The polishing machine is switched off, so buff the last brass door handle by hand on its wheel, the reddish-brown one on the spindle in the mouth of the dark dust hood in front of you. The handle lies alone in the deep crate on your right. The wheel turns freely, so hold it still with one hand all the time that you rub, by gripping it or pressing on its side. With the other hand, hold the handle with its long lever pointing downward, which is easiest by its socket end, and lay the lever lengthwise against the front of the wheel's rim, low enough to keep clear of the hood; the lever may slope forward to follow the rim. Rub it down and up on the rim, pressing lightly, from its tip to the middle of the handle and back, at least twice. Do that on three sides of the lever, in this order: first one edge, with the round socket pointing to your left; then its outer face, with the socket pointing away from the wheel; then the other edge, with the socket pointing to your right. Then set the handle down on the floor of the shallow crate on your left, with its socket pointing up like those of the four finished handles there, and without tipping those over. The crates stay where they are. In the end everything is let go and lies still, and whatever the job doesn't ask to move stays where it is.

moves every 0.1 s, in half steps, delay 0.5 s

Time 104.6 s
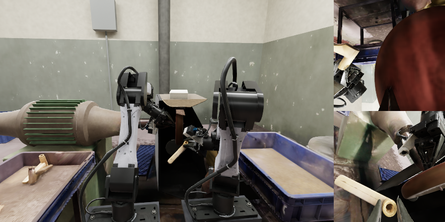C513 R520578424422529556541456580020 L509565451582557495512492599000

R489490512387542551490 L578442470501514466500
R488490510385544549490 L580442472501514466500
R486490509386548545490 L579442468499516465500
R486490507387550541490 L579442468499516465500
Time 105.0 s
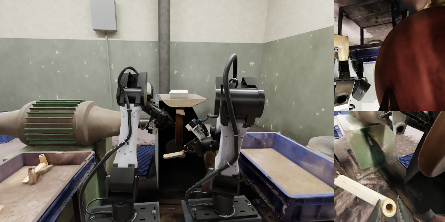C513 R520582424424543549561518577020 L509565451582557495512492599000

R485492505385552539490 L578442470501514466500
R485494505386556535490 L578442472501514466500
R485494505387558531490 L579442468499516465500
R485492505386560526490 L579442468499516465500
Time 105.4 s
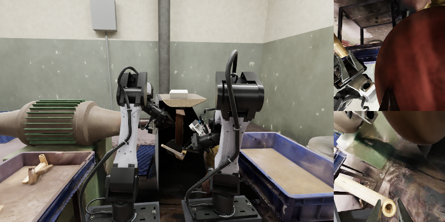C513 R519584423426556537567566534020 L509565451582557495512492599000

R485492505386562524490 L578442470501514466500
R484492509387564521490 L580442472501514466500
R484492509386564516490 L579442468499516465500
R484490515386566514490 L579442468499516465500
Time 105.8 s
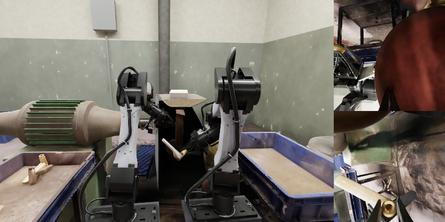C513 R519587422428566520560574470020 L509565451582557495512492599000

R487490522389568511490 L578442470501516466500
R488484534389574511490 L578442472501514466500
R489480543389576511490 L575444473501514466500
R491478553399574511490 L574444471501514467500
